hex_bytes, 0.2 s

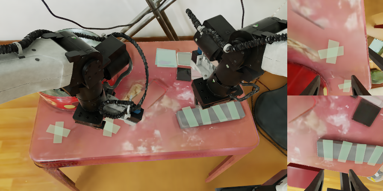R 180 474 248, -3 100 6, 95 1 31, 43. L -97 500 210, 2 100 -2, -23 -2 -97, 51. Camera 582, 3 87 49, 100 -3 0

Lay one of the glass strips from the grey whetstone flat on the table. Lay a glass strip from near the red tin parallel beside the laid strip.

7F87A589D7FE7B97EB8D082B7FB8658037D18A0761
